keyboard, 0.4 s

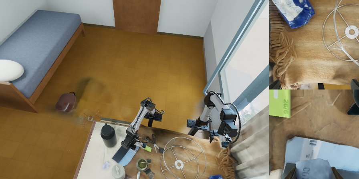R -1 1419 429, 15 97 -20, -36 -14 -92, 46. L 605 1196 390, -10 88 -46, -97 1 23, 93. Camera 1500, 0 81 59, 100 0 0

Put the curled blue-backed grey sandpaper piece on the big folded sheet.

R> a39 f4 s23 i2 e1 l1 x1
